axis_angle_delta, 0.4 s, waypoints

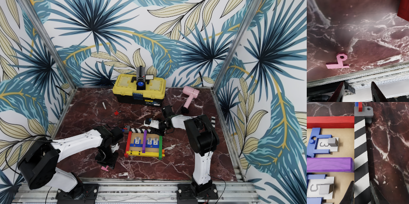R 338 -62 26, 5 69 -72, 100 -6 1, 22. L 111 159 56, -34 -1 -94, -24 -97 10, 41. Camera -109 -63 898, 62 -1 -79, 0 -100 2

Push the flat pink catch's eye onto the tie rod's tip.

right gripper: 0.9
left position: 2.6 0.8 -1.5; rotation: 0.26 -0.93 -0.27 9.4; gripper: 4.0
